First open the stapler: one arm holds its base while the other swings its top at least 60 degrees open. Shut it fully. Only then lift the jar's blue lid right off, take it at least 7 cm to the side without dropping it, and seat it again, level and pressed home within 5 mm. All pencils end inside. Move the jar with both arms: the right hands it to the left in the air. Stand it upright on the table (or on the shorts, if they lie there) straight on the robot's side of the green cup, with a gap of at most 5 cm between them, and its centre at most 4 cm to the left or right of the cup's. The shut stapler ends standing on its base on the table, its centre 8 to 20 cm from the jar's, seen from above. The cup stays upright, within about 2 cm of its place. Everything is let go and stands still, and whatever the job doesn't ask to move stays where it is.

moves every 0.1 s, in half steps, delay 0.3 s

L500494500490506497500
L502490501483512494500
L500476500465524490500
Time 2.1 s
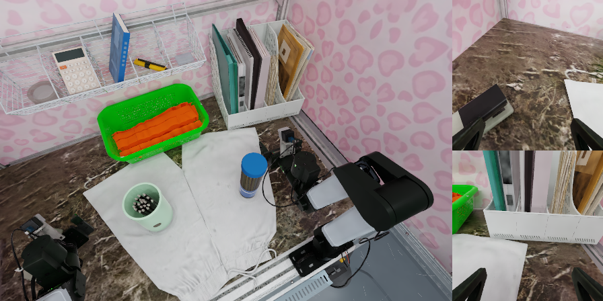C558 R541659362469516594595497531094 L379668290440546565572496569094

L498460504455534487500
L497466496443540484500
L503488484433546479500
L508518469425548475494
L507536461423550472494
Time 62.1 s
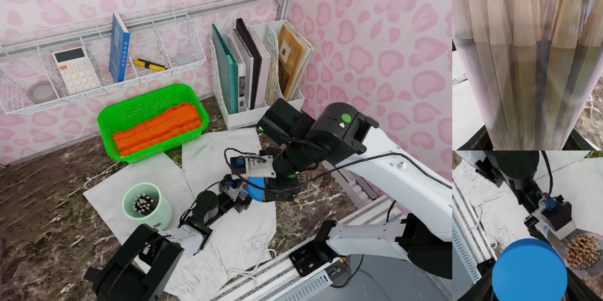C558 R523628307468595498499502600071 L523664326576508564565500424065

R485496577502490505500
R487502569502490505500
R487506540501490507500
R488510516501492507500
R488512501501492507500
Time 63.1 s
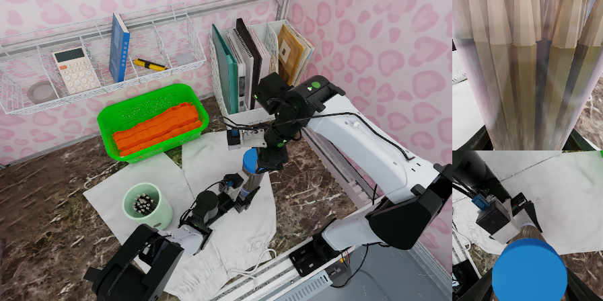C558 R521633324467594495496504600071 L523664326576508564564500424065

R516534494494498488500
R525544490491498482500
R531556486485498475500
R541570480482500467500
R541564480482500469500
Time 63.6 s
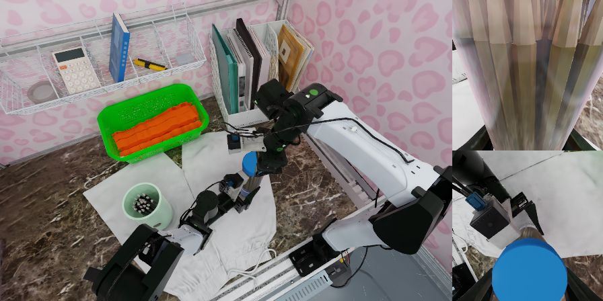C558 R521636324466594496496502600071 L523664326576509564564499423065

R539558479483500470500
R529544485486500478500
R520534490490500484500
R514528494493498488500
R512524494493498488500
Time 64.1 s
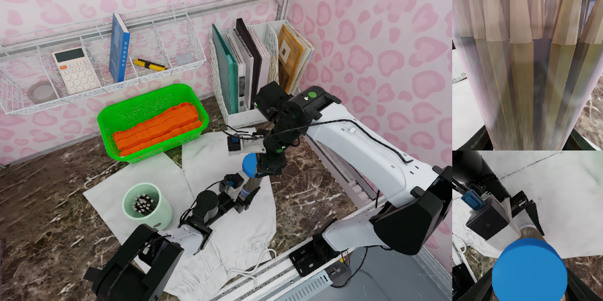C558 R521637324466594496496502600071 L523664325577509564564500423065

R508520497495498491500
R505514498496498494500
R503510499497498496500
R499506502501498498500
R496502503502498501500
R494498504501498503500
R495498502
R495498502
R495498502
R495498502
R495498502
R495498502
R495500502
R495500502
R495500502
R496500503
R495500502
R496500503
R496500503
R496500503502498501523
R496500503502498501523
R497500501500498500514
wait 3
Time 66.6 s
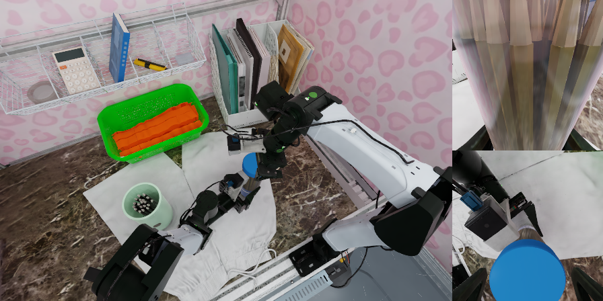C558 R520637324465594497495501600093 L523664325577508564564499423065

R499502497500502509500
R497504496498502517500 L500502500
R497510496498504532500
R496510498501506545500
R492508498503506555500
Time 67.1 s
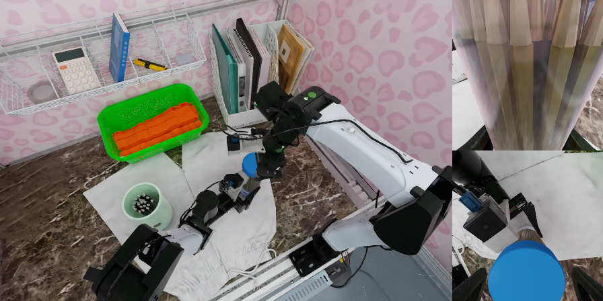C558 R520638324464593496494502600093 L523664325577508564564499423065

R484502501505504560500
R478500505505502563500
R477498507506502565500
R477494507508500562500
R478490505509500560500
